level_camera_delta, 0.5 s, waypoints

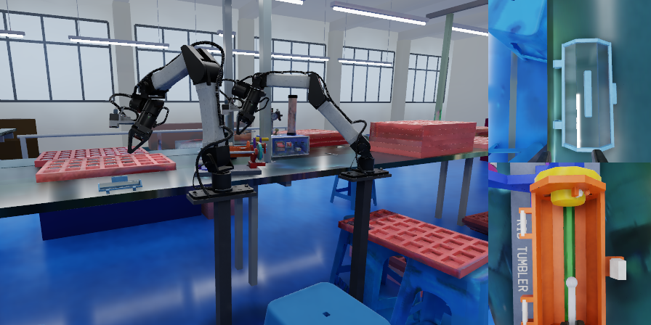R -24 114 1342, -41 91 -10, -15 4 99, 4. L -395 151 1059, -39 85 -36, -43 18 88, 25. Camera 288, 0 18 98, 100 0 0

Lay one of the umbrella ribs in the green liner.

R447533495504501515496 L500500500500500500499
